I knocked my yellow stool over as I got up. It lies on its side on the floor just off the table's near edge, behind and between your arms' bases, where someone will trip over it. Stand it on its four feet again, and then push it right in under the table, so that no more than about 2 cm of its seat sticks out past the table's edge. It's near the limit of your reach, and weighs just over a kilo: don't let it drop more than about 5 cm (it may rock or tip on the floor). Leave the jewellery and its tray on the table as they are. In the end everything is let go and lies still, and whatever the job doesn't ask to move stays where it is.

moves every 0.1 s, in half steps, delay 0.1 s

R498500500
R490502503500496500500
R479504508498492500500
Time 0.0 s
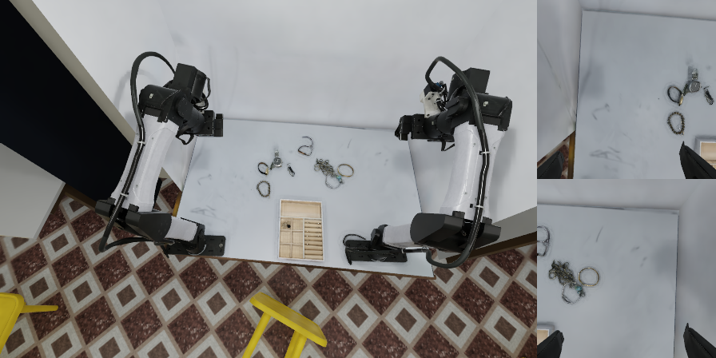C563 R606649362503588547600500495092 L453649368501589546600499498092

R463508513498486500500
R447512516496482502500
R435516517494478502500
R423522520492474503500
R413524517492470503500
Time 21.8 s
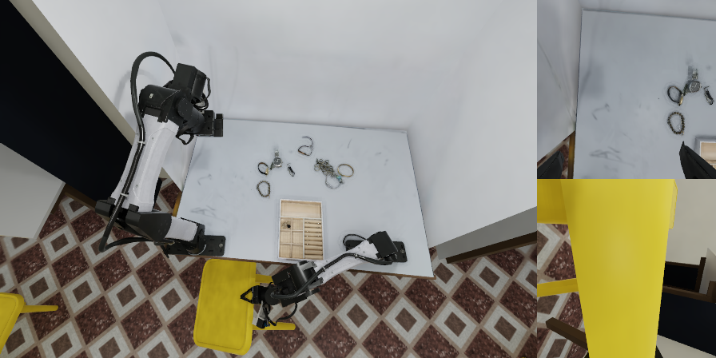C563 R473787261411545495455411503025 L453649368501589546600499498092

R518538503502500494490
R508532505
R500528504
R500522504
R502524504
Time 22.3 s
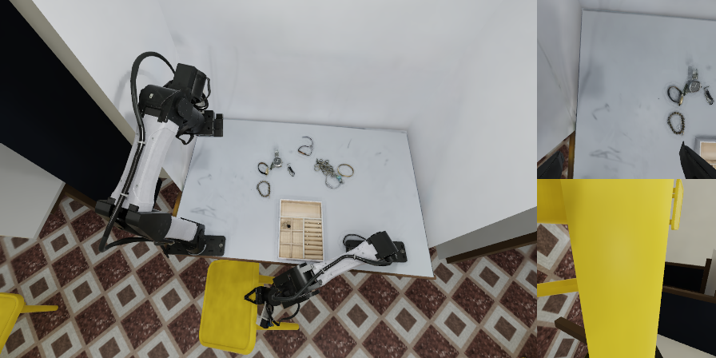C563 R476792260412546494453412503025 L453649368501589546600499498092

R504526506
R506530506
R508532505
R508528505
R506522506
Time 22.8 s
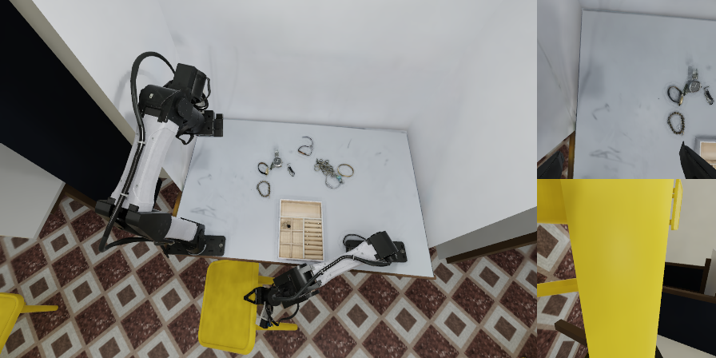C563 R476795260411545494454411503025 L453649368501589546600499498092

R506516506
R504512506
R506514506
R506514506
R506512506
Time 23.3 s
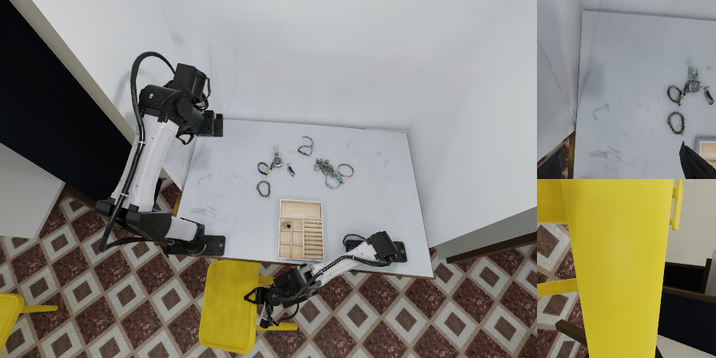C563 R475796260411546494454411503025 L453649368501589546600499498092

R506512506
R508512505
R508512505
R508512505
R508510503
R508510503
R506510504
R506510504
R506510504
R506510504
R508510503
R508508503
R508508503
R508508503
R512506501500500498508
R518504499
R532506500500500496500
R544508499499500492500
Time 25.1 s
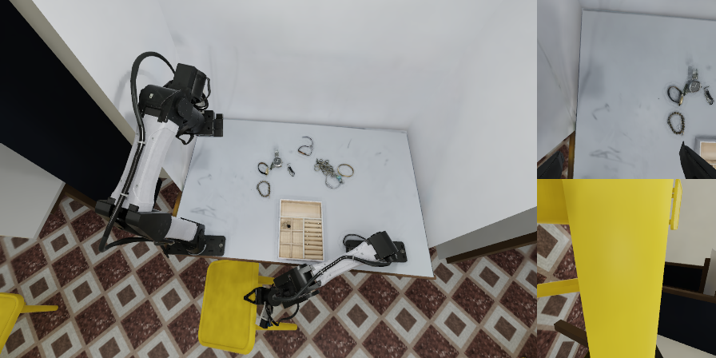C563 R475796260411545494455411503025 L453649368501589546600499498092

R556512498499500488500
R562514497499500484500
R566514497497502482500
R570516497497500480500
R574518492496500478500
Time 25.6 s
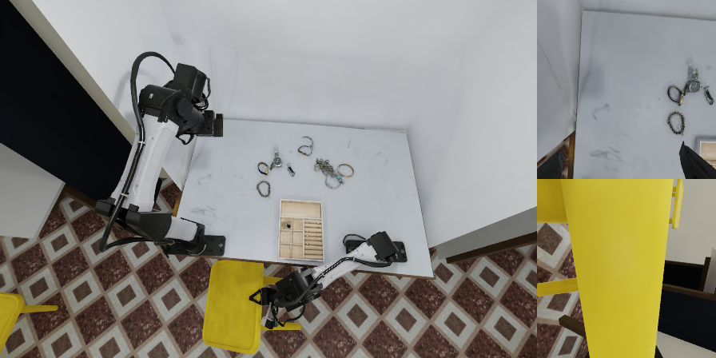C563 R481796260411545496455411503025 L453649368501589546600499498092

R575520490494498478500
R579522490494498476500
R581524490494496476500
R587526489492496475514
R591526487492496475509
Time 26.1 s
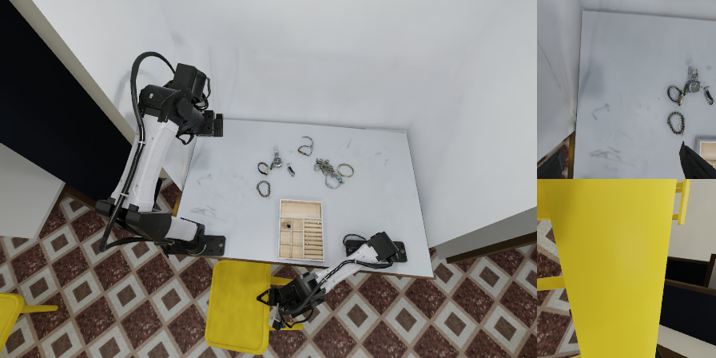C563 R490797260413549498451413503027 L453649368501589546600499498092

R595524489494494474508
R602526490498494474500
R608528494500494474508
R610530496500494474506
R617534503502496472509
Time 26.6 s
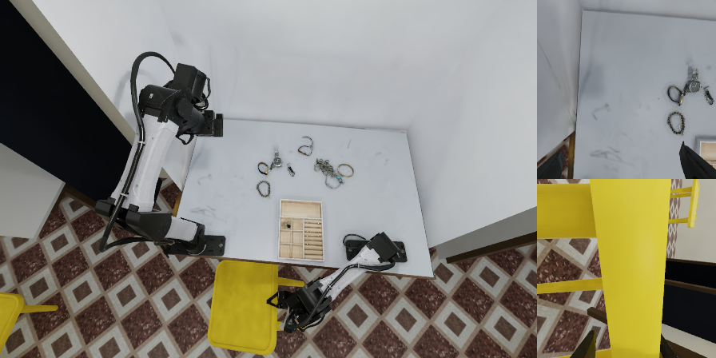C563 R502798256416554494446416507042 L453649368501589546600499498092

R625538509504496472507
R633542512504498470510
R636546518504498468507
R606538524506500471500
R603538530506502471506
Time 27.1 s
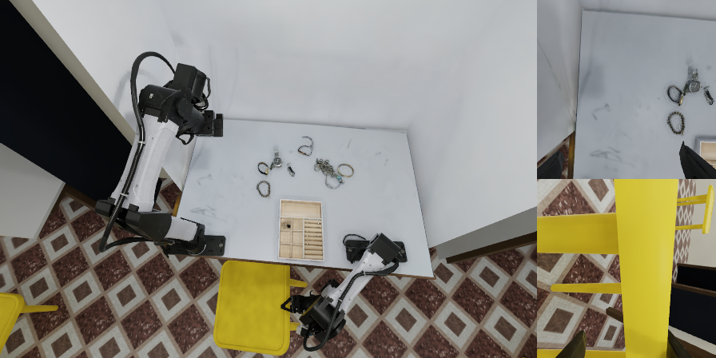C563 R519802251421560490439421508056 L453649368501589546600499498092

R609538532508502473506
R599536535510500475500
R601538541510502475505
R595532537508506477505
R579524538509506481500
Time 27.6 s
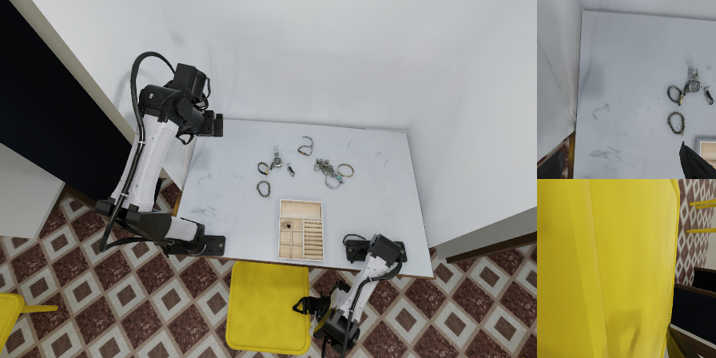C563 R533808249427568488431428507065 L453649368501589546600499498092

R583530538509506481506
R585534538509508481506
R569526537509506485500
R561528536505508488508
R559532534505510490508
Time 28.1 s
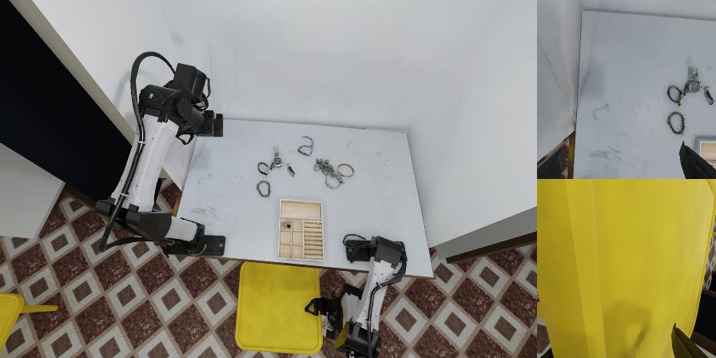C563 R546814249434574488425434504073 L453649368501589546600499498092

R565542533507508487512
R563542535505508490509
R553540536505510492508
R549538536506510494500
R549516534505510488500
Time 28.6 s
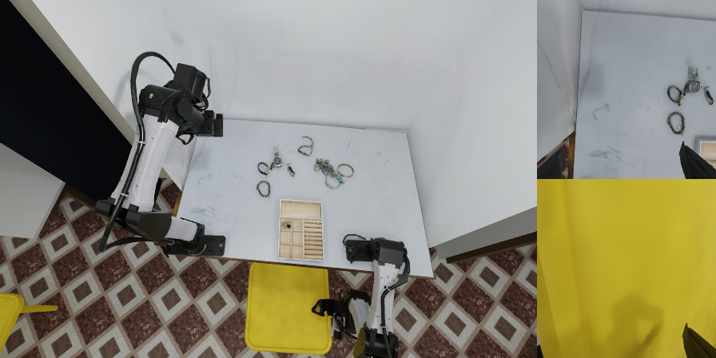C563 R557823248440579487420440505090 L453649368501589546600499498092

R549494536507510481500
R555478534508506469500
R564466523507504459500
R562450503506500451500
R560440492506498447500
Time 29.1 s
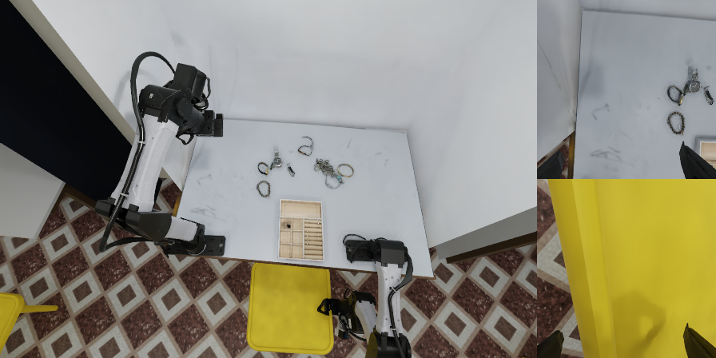C563 R565823247449585487414450510092 L453649368501589546600499498092

R534432475506496451500
R511430465507496457500
R495438464507494465500
R493444466506490471500
R494454476508488475500
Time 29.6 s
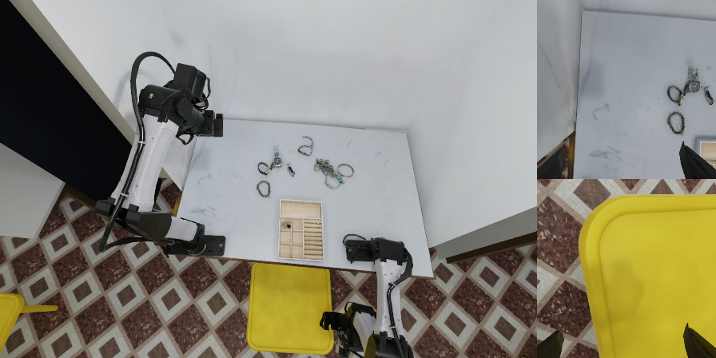C563 R564810232466593483406469515092 L453649368501589546600499498092

R492462479508488477500
R486468469506488477500
R479468457502488480500
R490474469501490482500
R486480469501490480500
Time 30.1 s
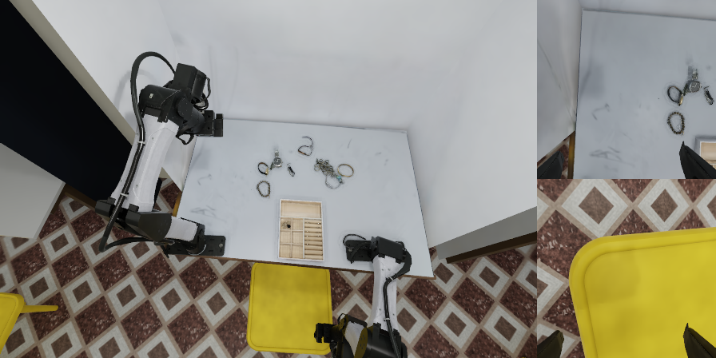C563 R558805224473595484404475513092 L453649368501589546600499498092

R480492473502490478500
R467492462500490476500
R480490471499490480500
R480492473499488480500
R476498478500488478500
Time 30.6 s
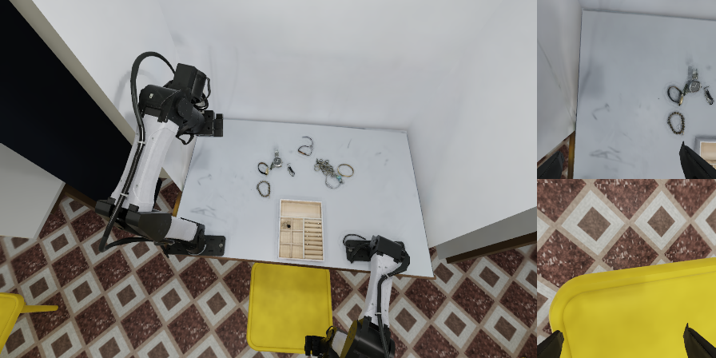C563 R547803213479596480403482513092 L453649368501589546600499498092

R460500469498490476500
R479502486500490478500
R486516497502490478500
R491532509506488473500
R482538503504490474500
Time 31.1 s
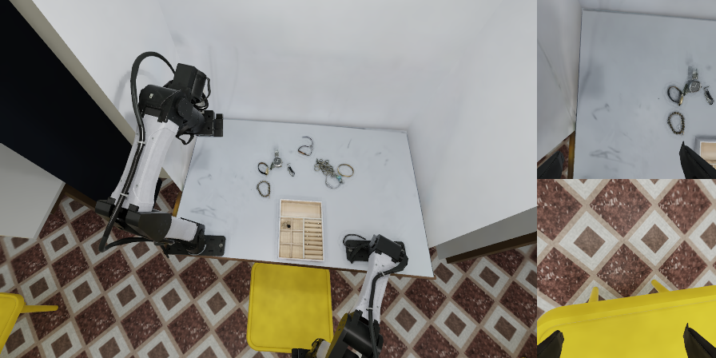C563 R534801202483595476402486513092 L453649368501589546600499498092

R493532513504492478500
R503532516504490478500
R513536519506490477500
R514538521506490477500
R516536527506492477500
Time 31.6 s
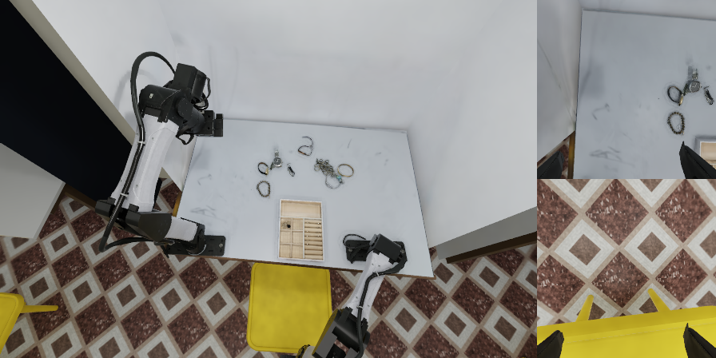C563 R523804197488596474401490512092 L453649368501589546600499498092

R520532527506492479500
R526530526504492480500
R528530526506492479500
R530532528506492479500
R528532528506494479500
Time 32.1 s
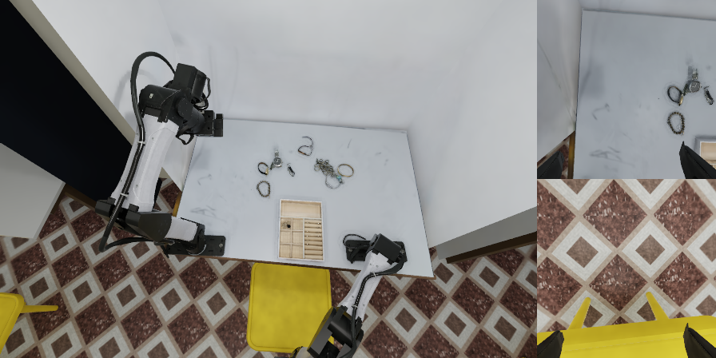C563 R519805195489596474401492512092 L453649368501589546600499498092

R530530530506494479500
R534528532506494479500
R539526533507494481500
R543526535507494481500
R545526535507494481500
